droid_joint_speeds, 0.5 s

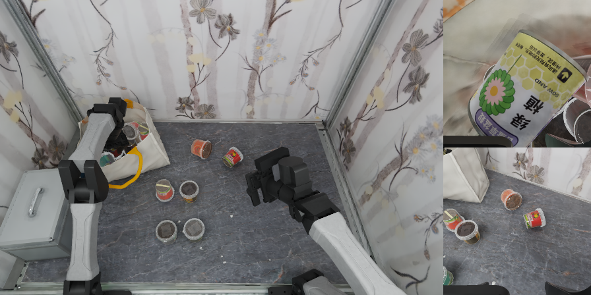R joints 20 57 50 -27 -8 -5, 278 -184 196, 72 41 -56, 49 -87 -1, 74. L joints -1 147 144 -76 -31 -32, 499 363 79, 18 51 -84, 59 -74 -32, 74. Camera -122 -46 895, 62 -3 -78, -2 -100 2

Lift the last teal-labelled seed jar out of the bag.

[0.00, 0.01, 0.00, 0.00, 0.00, 0.01, 0.00, 0.00, 0.00, 0.00, 0.00, 0.00, 0.00, 0.00]
